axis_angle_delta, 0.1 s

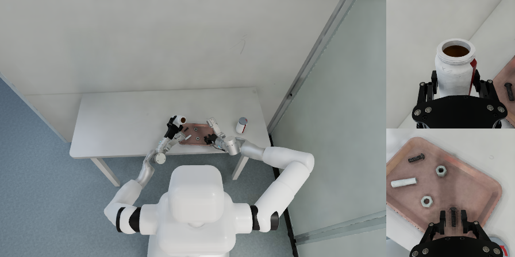R 518 -93 37, 60 38 -71, 54 -84 1, 23. L 589 84 107, 90 -44 4, -29 -67 -69, 52. Camera -147 31 1257, 51 -3 -86, -1 -100 2

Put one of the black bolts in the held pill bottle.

right position: -0.2 0.0 -0.2; rotation: 0.07 0.98 0.20 0.3; gripper: 2.5
left rotation: -0.32 -0.27 0.91 0.1; gripper: 1.2
